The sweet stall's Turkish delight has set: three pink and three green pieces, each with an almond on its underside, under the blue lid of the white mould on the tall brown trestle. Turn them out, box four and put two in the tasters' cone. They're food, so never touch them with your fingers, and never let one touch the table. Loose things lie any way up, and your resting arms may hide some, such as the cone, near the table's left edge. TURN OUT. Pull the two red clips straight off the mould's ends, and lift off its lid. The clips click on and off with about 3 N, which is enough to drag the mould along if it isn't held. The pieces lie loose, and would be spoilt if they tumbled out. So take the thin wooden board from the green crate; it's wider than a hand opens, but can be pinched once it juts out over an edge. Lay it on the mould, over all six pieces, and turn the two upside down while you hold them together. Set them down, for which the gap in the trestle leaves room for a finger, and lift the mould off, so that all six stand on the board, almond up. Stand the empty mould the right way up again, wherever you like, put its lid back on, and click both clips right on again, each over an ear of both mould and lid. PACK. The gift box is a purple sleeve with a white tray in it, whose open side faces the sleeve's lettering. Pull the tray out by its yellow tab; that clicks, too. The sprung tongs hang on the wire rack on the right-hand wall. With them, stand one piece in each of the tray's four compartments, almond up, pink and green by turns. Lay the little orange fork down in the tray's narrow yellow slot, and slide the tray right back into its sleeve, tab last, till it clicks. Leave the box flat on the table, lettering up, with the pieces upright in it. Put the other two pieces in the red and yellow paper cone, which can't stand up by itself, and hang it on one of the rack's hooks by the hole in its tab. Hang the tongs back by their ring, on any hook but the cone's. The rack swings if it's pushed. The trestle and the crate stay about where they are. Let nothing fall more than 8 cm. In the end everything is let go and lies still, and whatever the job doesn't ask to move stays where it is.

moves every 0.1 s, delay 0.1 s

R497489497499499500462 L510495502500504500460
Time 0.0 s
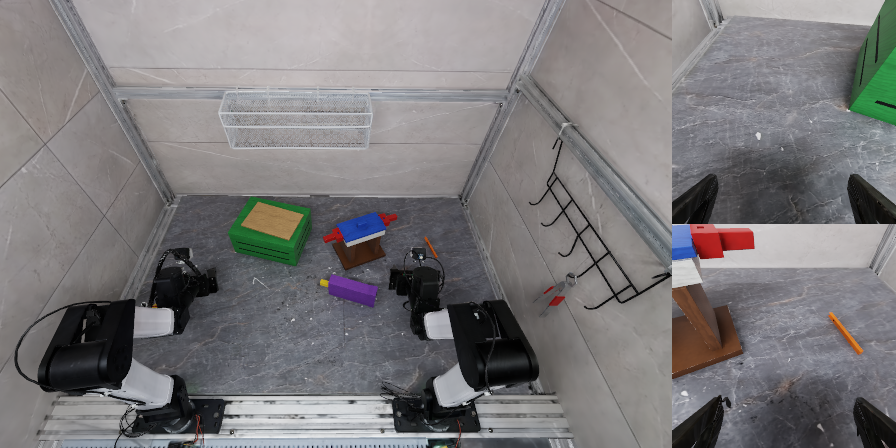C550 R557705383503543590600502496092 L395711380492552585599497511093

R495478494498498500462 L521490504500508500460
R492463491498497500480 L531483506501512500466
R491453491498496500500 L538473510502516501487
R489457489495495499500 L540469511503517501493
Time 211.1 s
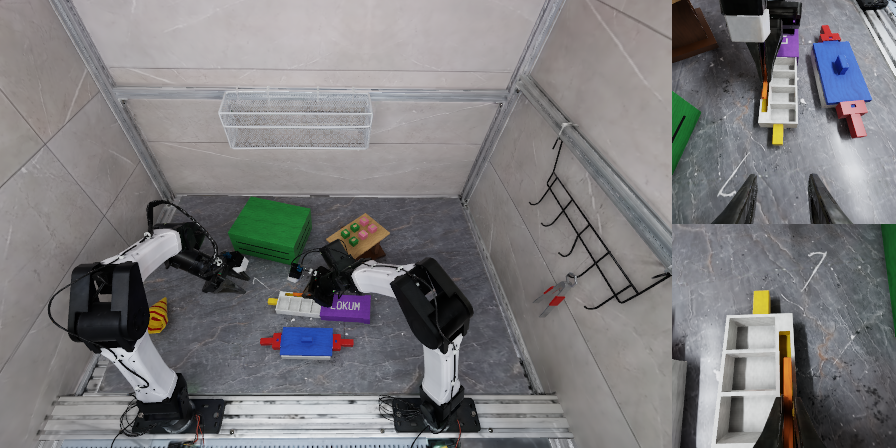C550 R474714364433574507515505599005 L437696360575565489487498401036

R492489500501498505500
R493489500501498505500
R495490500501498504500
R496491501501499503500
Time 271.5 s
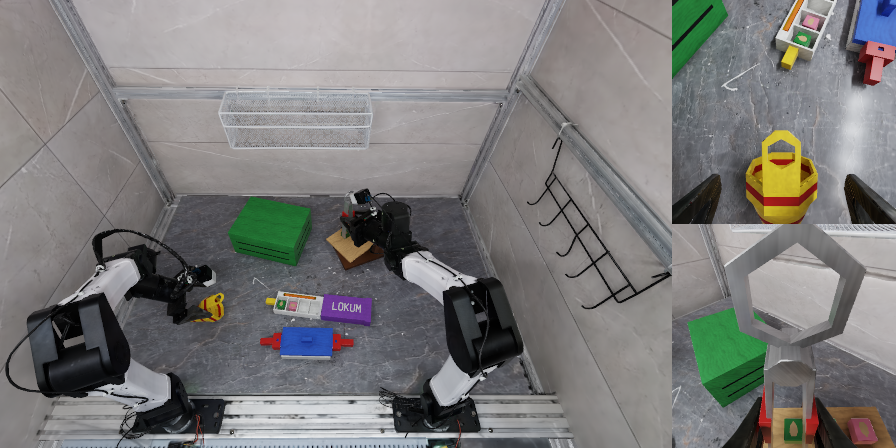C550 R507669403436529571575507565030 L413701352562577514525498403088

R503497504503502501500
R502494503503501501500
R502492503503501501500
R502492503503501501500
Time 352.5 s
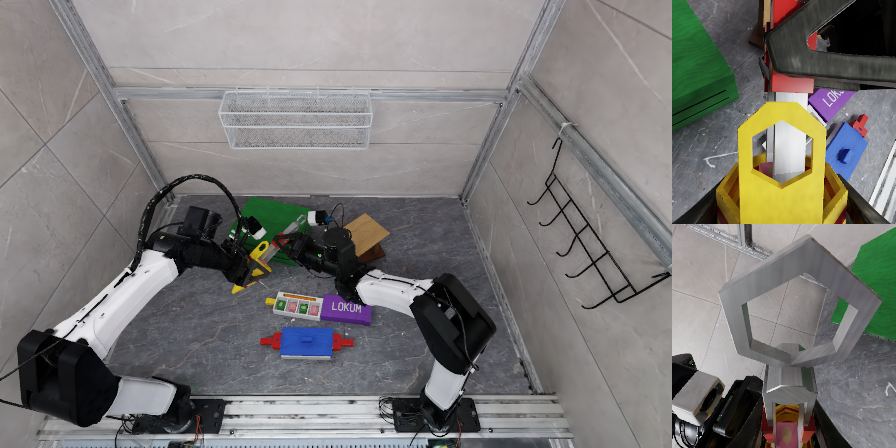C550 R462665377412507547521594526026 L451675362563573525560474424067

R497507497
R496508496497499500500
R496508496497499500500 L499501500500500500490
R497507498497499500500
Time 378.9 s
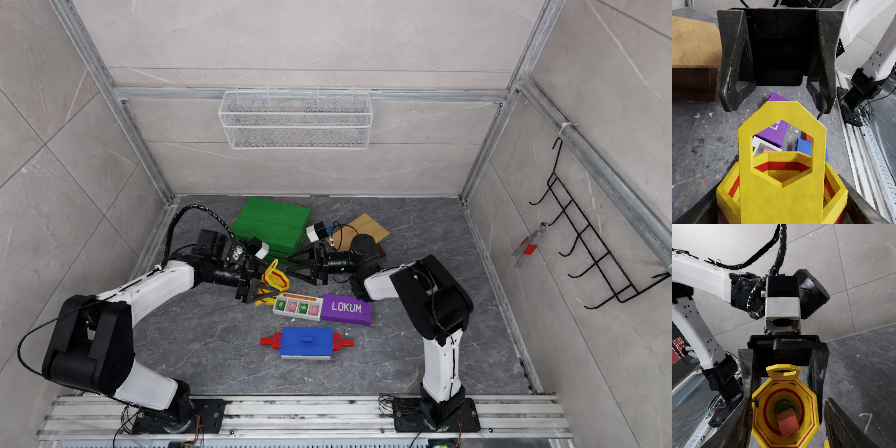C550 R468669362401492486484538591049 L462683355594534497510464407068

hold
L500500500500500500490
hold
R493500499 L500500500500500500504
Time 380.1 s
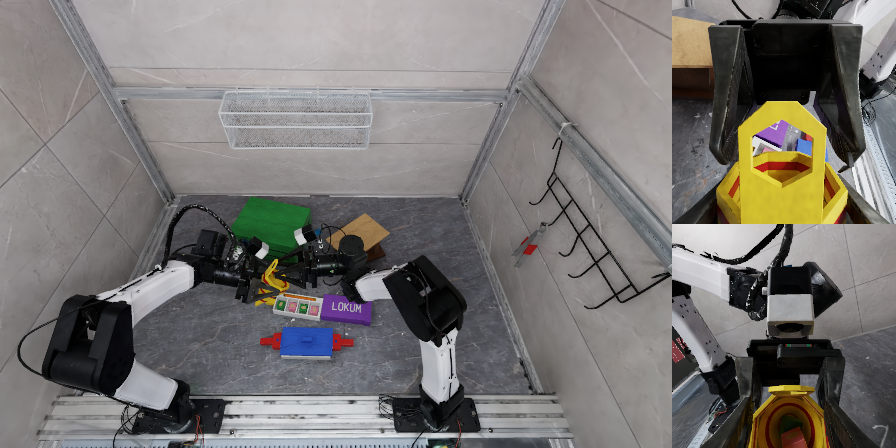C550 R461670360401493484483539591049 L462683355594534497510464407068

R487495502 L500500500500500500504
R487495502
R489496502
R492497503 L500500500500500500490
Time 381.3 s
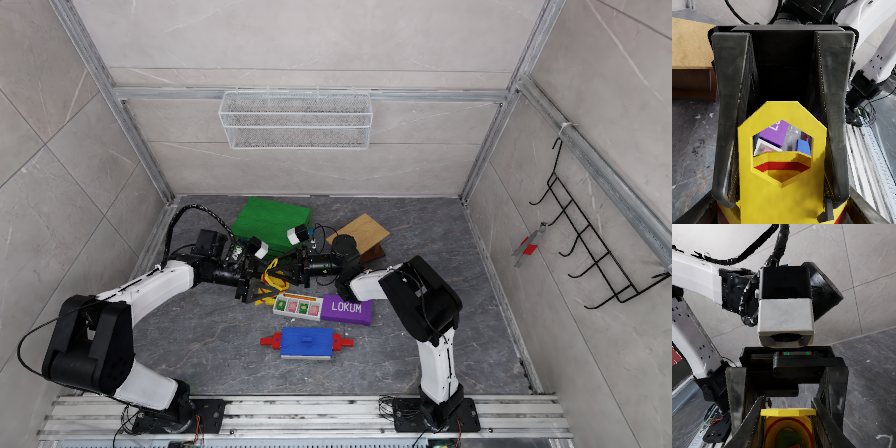C550 R457669360401493486484539591029 L462683355594534497510464407068

R498497501 L500501500500500500490
R499497501
R499497500 L500501500500500501504
R499497500
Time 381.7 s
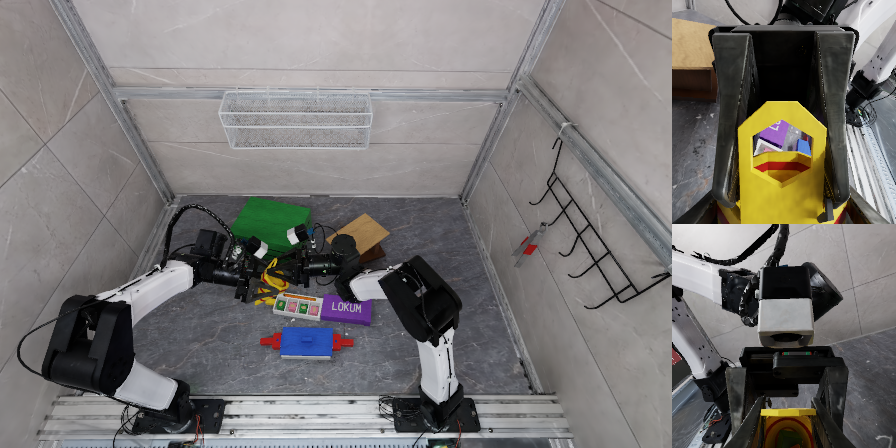C550 R457669360401493486484539591029 L461683355594534498510464407068

R499498500 L500502500500500501490
R500497500
R500498500 L500501500500500501504
R500498500
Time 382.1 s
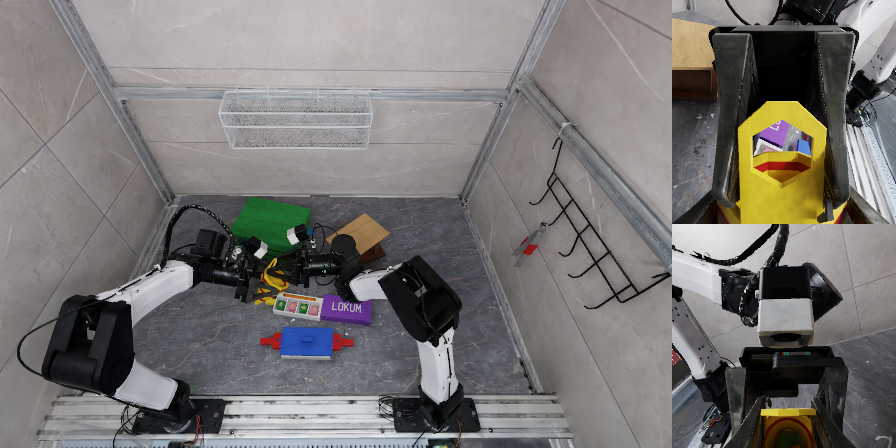C550 R457669360401493486484539591029 L461683355594534498510464407068

R500498500 L500502500499500501490
hold
L501502500499500501504
L501502499
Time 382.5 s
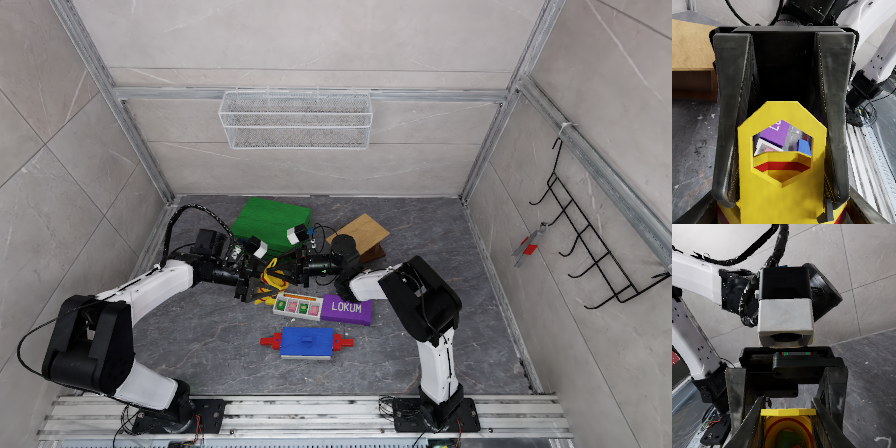C550 R457669360401493486485538591029 L461683355594534498510465407068

L501502499499499500490
L500502499
L500502499499500500524
L500503499499500500524
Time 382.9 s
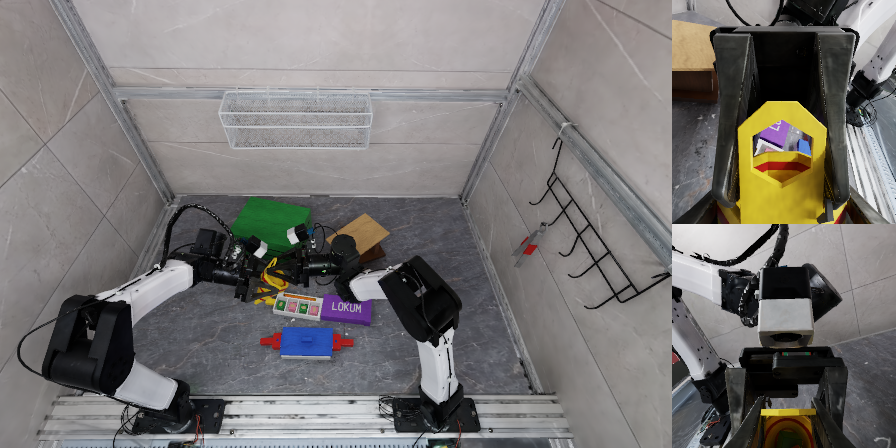C550 R457669360401492487485538591029 L461683355594534498510465407071

L500502499499500500516
R504501500 L498501501
R504502501 L498501501
R504502500 L498501501
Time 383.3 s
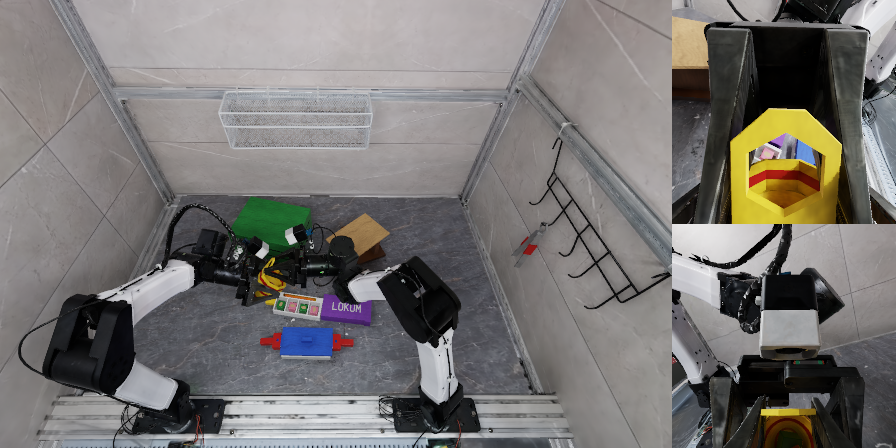C550 R456668360401491488486537592029 L462683355594534497510464407090

R502502498
R502502499
R502502500 L487496500
L474492501501499500500
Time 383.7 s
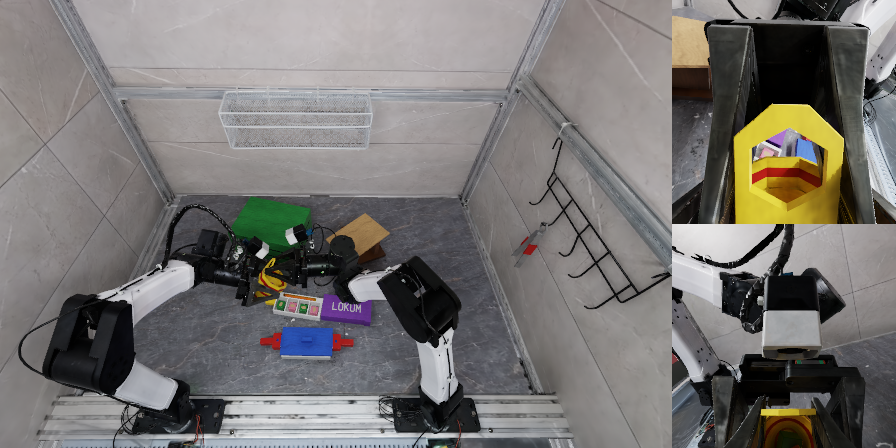C550 R456668359401492487485537591029 L462683355594534497510464407090

L466487500
L465480497
R514498502498508498500 L479483493501503497500
R528496503496515497500 L490487491500503497500
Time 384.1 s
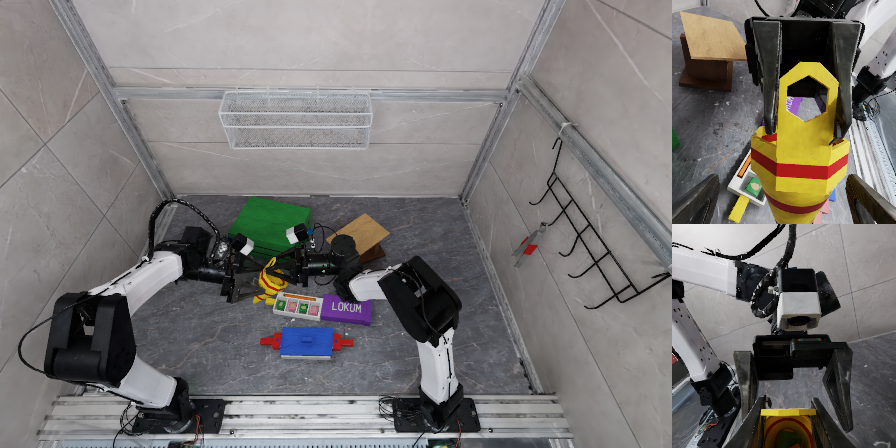C550 R457668360401492487485538591029 L451682357593537501515465408090

R540492504496522496500 L500490489499504497500
R544487507498526496500 L503490492499504496500
R543488510498528496500 L503489495500503496500
R543495511496529494500 L503489497500502496500
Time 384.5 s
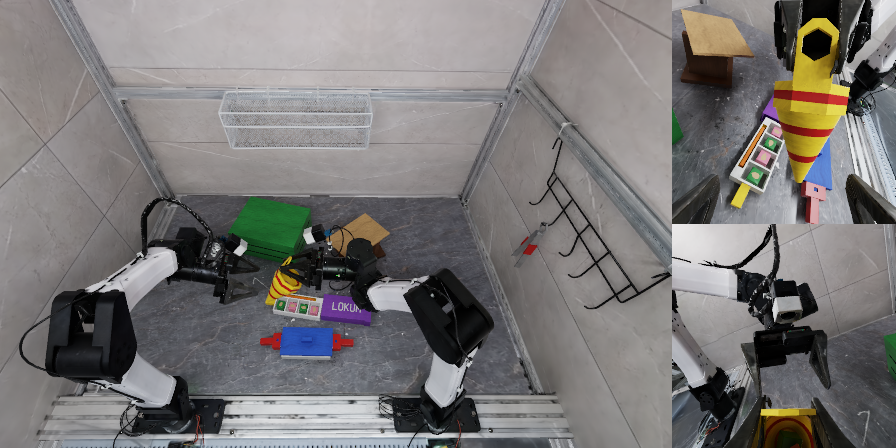C550 R468664359400495505502542591029 L449682356593537500514465407090

R544501512495530493500 L504500499504505502500
R545503512494530493500 L504512501508509508500
R546504513494530492500 L503524503511512514500
R546505513494530492500 L500533504512512519500
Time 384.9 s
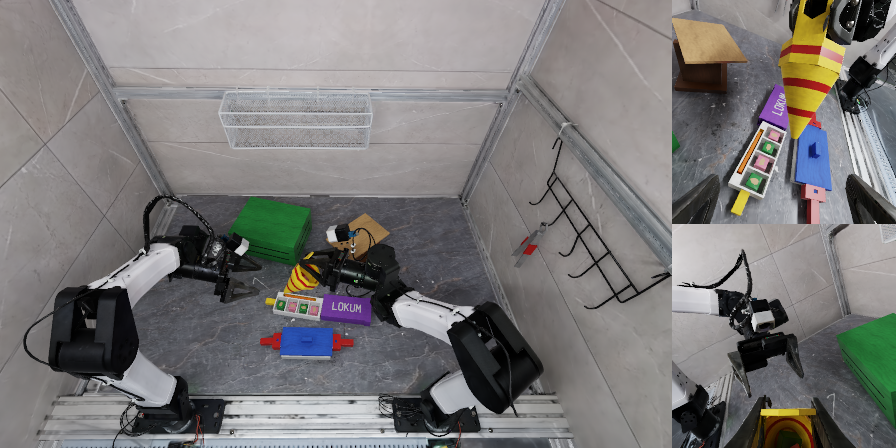C550 R482659360405499531527544586029 L450681356593537496508469405090

R547507512494530492500 L497537504513512521500
R548509511493530491500 L496538504514512523500
R549511511492530491500 L495538506514513523500
R550511511492530491500 L494539508515513524500
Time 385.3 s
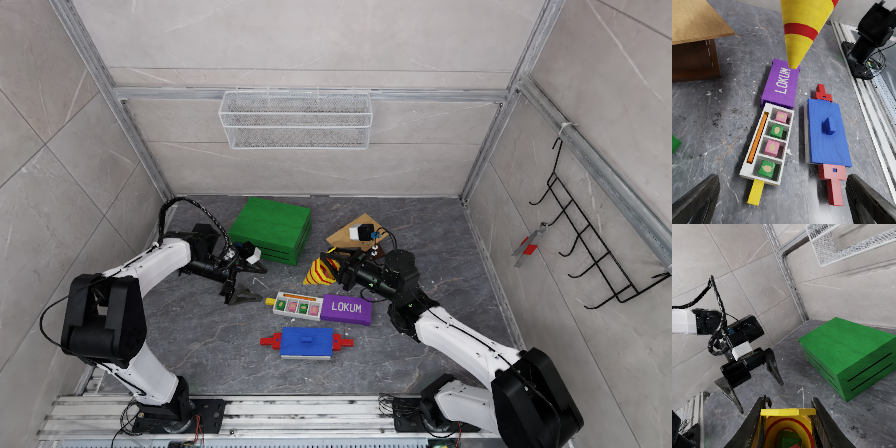C550 R495655362417505555551545573029 L451690356585552489500480402090

R550512511492530491500 L493539510516512523500
R551512510492530491500 L493539510516511523500
R551510510492530491500 L492538510514509520460
R552505509493531492500 L492539509511507517460
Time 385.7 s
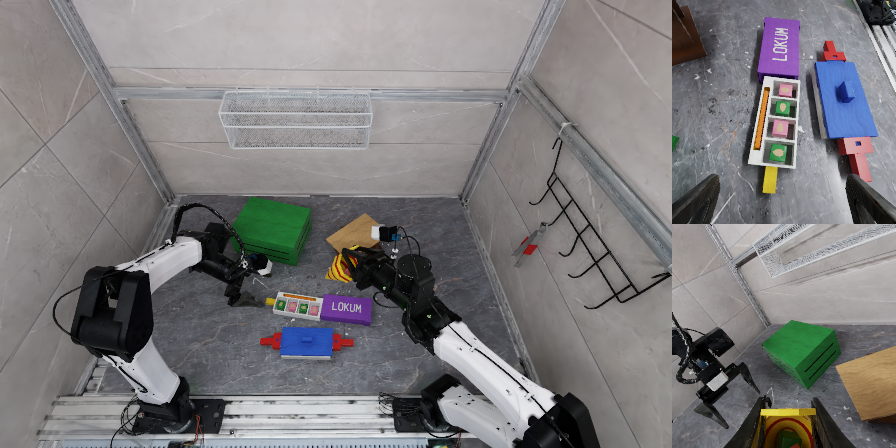C550 R509655363435513575571545554029 L452699358573568487489493401081

R553499508495531492500 L492540507507504512465
R554494506496531493500 L492541504504502509486
R555494504496530494500 L493532502502501507493
R557495502496531494500 L494521502502500506500
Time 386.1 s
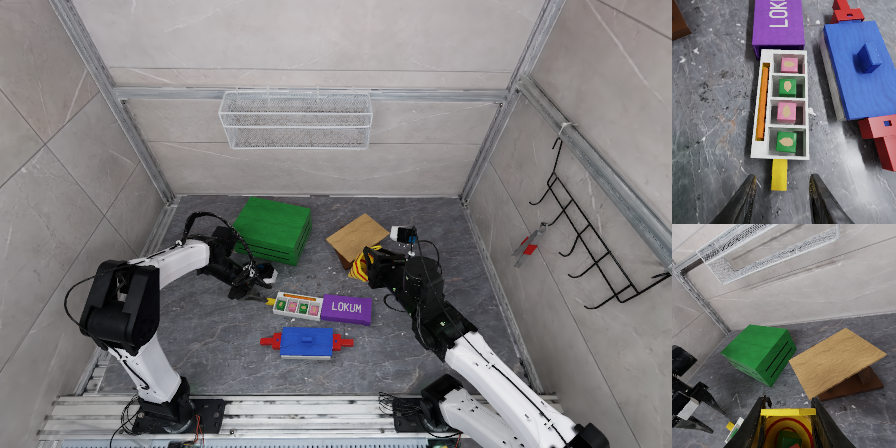C550 R523655364458522588586541530029 L451708359566574488484498401037

R557497500496531494500 L495512502502500505500
R557497497496531494500 L495510500502499505500
R557497495496530495500 L495509499501499505500
R558497493497530495500 L495509498500499505500
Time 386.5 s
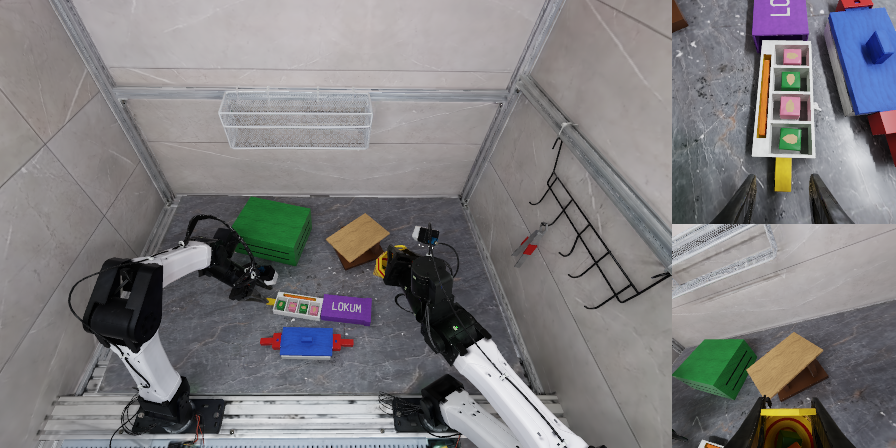C550 R538654363485529595593536504029 L451710360565575489484499401037

R543498494498523496500 L496506499500499504500
R542499493498522496500 L498504500
R544498492498523496500 L499502499
R538496493499520497500
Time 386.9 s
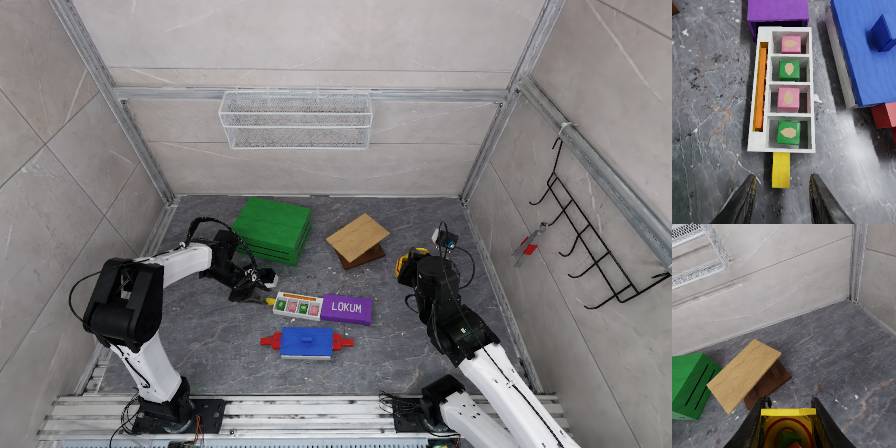C550 R551655361508533594593531482029 L450712360563577489484499401037

R541495492500522497500
R543495490499523496500
R537496492500520496500 L500498500
R539495490500521496500 L500498500
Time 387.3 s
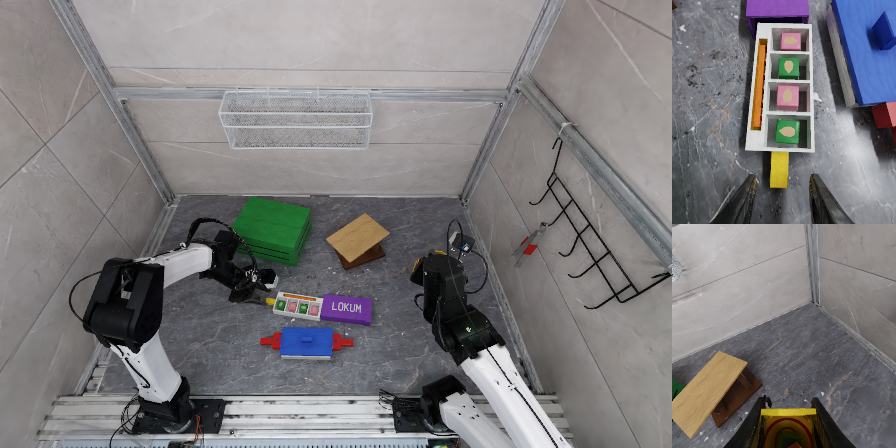C550 R562655359527535590589526463029 L449712359562578489484499401037

R542495489499522495500 L500498500
R536495491500519496500
R540493489500521496500
R541494489500522495500
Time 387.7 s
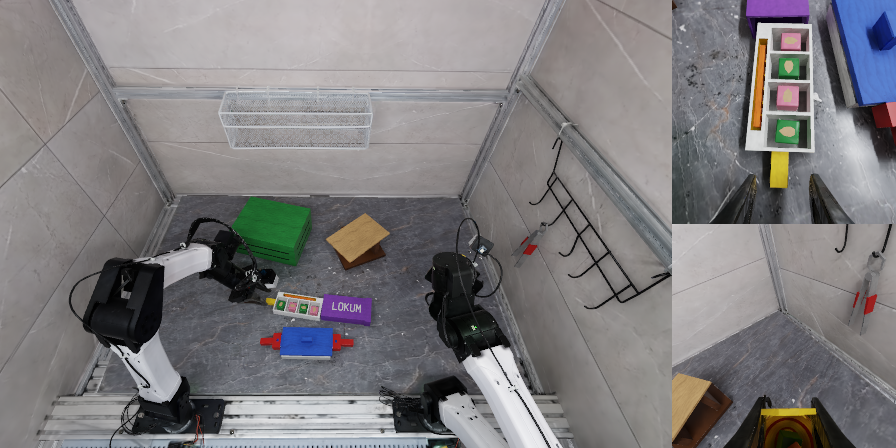C550 R573654356544535583582522447029 L449712359562578489484499401037

R534495491500518496500
R537496490499520495500
R540495488499522495500
R533495490499518495500
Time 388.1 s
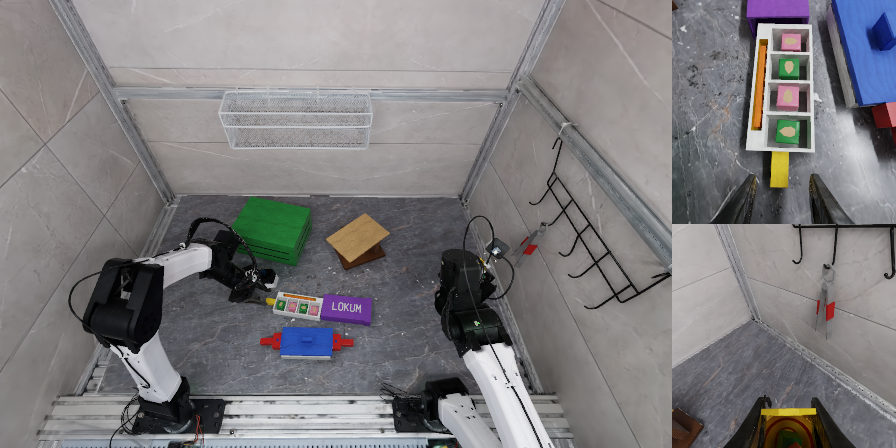C550 R584654353559534573572519433029 L449712360562578489484499401037

R536494489499520495500
R539494488499521494500
R532492491500518494500
R536492490499520494500
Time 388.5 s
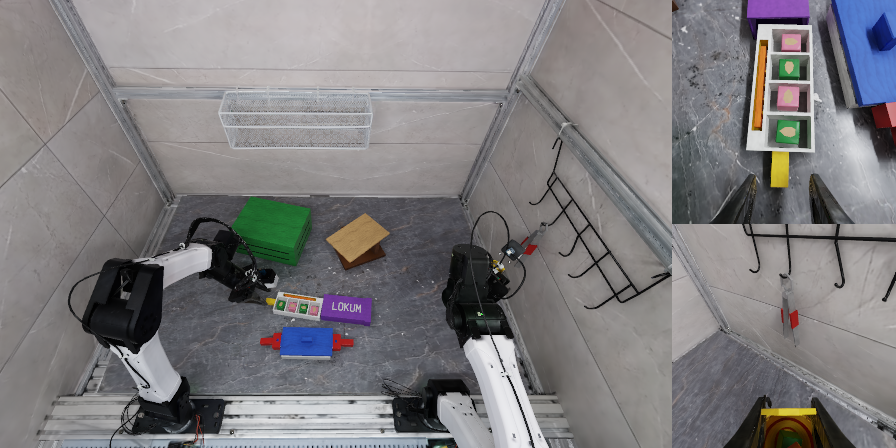C550 R595655350573535559558514420029 L449712360562578489484499401037

R538490490500521493500
R532489492501517493500
R535488489501519492500
R535488490501519492500
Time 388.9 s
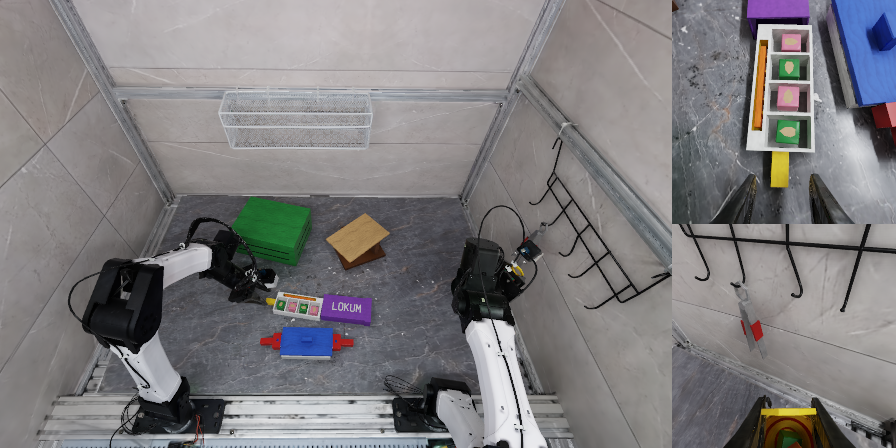C550 R605656347583535543543509410029 L449712360562578489484499401037

R530490492500517493500
R530489492501516494500
R525487494502514494500
R525487495502513494500
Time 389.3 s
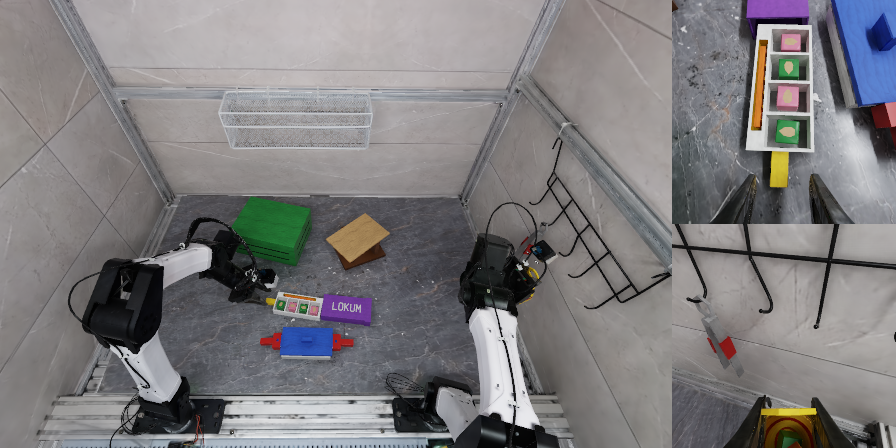C550 R614656345590533530530505405029 L449712359562578489484499401037

R520489495501511495500
R516490496501509496500
R514489497502508496500
R514490497502508496500
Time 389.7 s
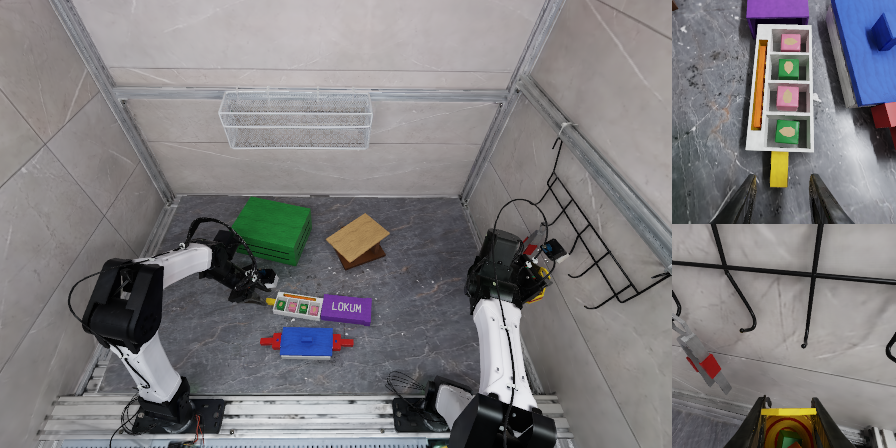C550 R619655344592532522522504402029 L449712359562578489484499401037

R513492497502508496500
R513493497501507496500
R512492497501507496500
R511491497501507497500
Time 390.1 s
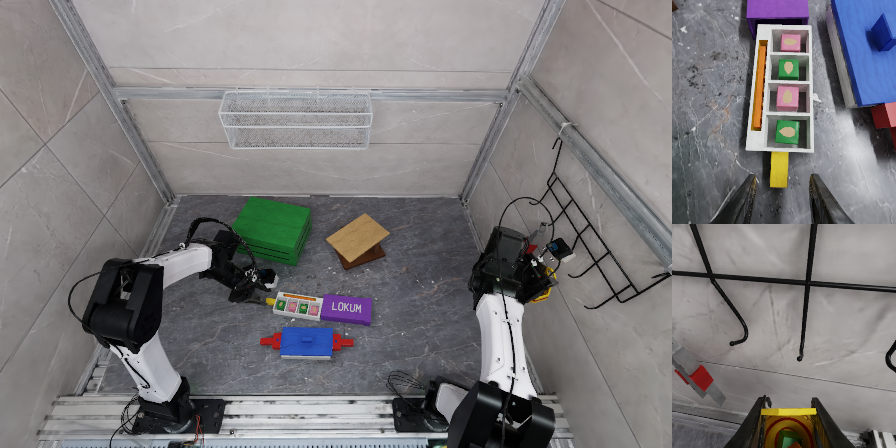C550 R622655344593531518517504402029 L450712359562577489484499401037

R508491498502506497500
R505492497501505497500
R504494496501504497500
R503494496501504497500
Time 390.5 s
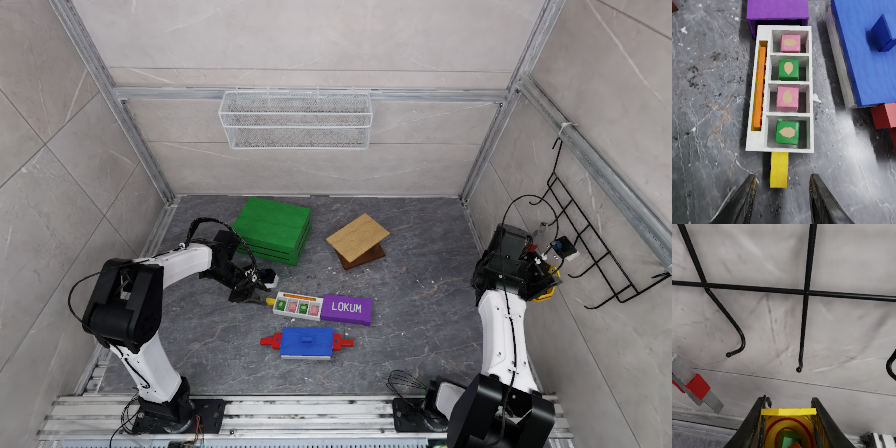C550 R624654345594531516515505401029 L450712359562577489484499401037

R503495496501504497500
R503495496501504497500
R503495497501503497500
R502497498
hold
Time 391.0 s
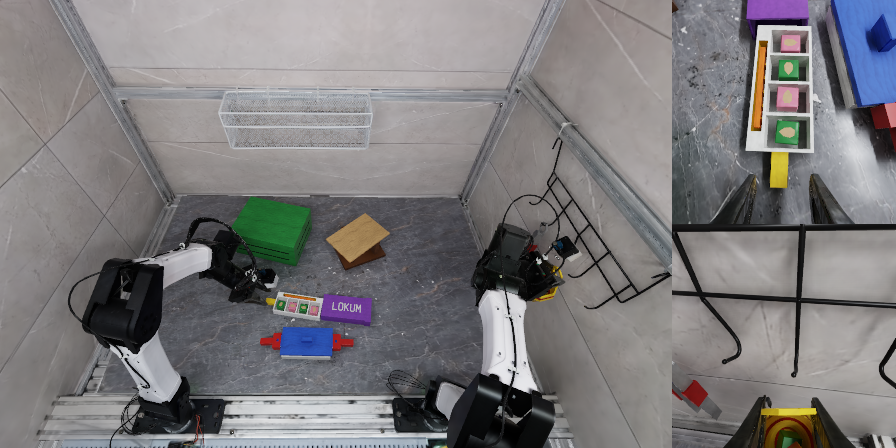C550 R625653344595528514513506401029 L450712359562577489484499401037

hold
R500502500
R500503500
R500503500
